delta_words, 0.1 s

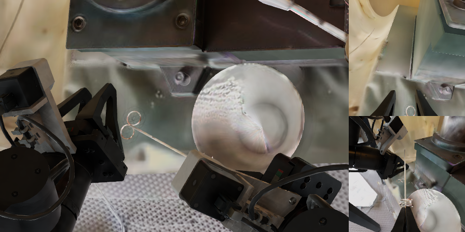R -210 599 55, -79 32 53, 56 0 83, 2. L -368 659 146, 4 53 85, 100 -10 1, 29. Camera 722, -38 91 17, 92 39 0

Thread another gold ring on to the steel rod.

R right 0 tipaway 0 close 2 L right 16 down 16 near 1 tipnear 3 cw 4 tipleft 5 open 1
